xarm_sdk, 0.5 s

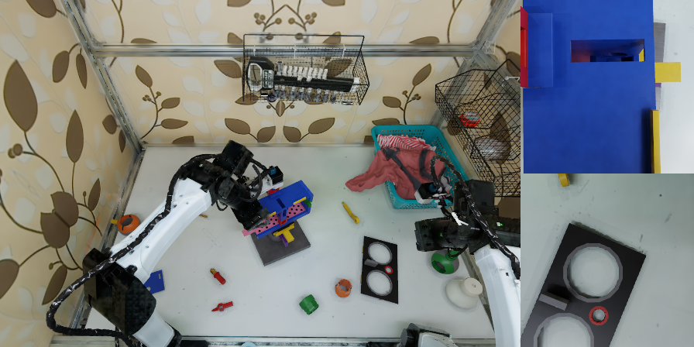R 238 -328 214, 46 7 -89, 13 -99 -1, 0. L 303 75 224, 21 -42 -88, -88 -47 1, 85. Camera -120 54 893, 63 2 -78, 1 -100 -2
right.set_servo_cartesian([238.4, -327.7, 213.9, -179.3, -27.7, 7.3])
right.set_gripper_position(0)
left.set_servo_cartesian([303.0, 75.4, 224.4, 179.1, -28.4, -61.2])
left.set_gripper_position(770)

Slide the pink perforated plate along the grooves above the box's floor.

right.set_servo_cartesian([238.3, -327.9, 213.8, -179.3, -27.7, 7.3])
left.set_servo_cartesian([319.7, 60.1, 202.7, 179.5, -29.7, -60.5])
left.set_gripper_position(775)
